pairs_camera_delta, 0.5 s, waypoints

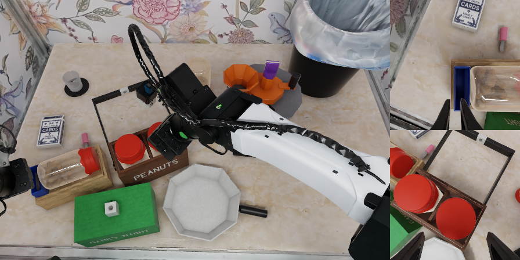R -62 3 625, -46 11 88, 59 -71 40, 80. L -390 111 619, -15 12 98, 93 -33 18, 15. Camera 710, -2 -51 -86

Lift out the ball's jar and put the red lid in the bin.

R: position x=-19 y=+7 z=+42 rotation rx=-0.2 ry=+0.1 rz=+0.0 grip=-1 | L: position x=+0 y=+0 z=+0 rotation rx=+0.1 ry=+0.0 rz=+0.0 grip=-1
